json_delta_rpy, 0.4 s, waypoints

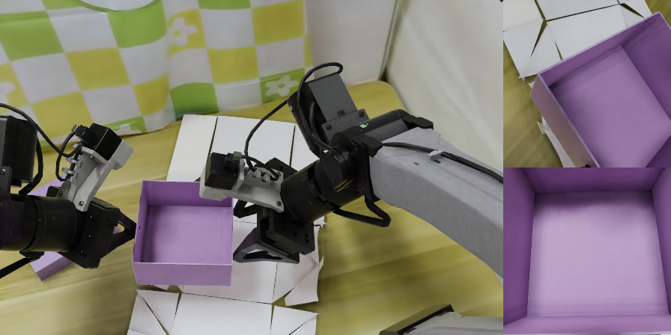R 208 -77 99, 15 66 -73, 96 -27 -5, 60. L 240 55 110, 18 -66 -73, -72 -60 36, 0. Camera -125 0 726, 55 -15 -82, -26 -97 0

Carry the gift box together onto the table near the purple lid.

{"right": {"position": {"x": 9.7, "y": 24.8, "z": 16.3}, "rotation": {"roll": 2.5, "pitch": -3.1, "yaw": 3.7}}, "left": {"position": {"x": -6.6, "y": 14.0, "z": 7.5}, "rotation": {"roll": -2.4, "pitch": -0.7, "yaw": 0.3}}}
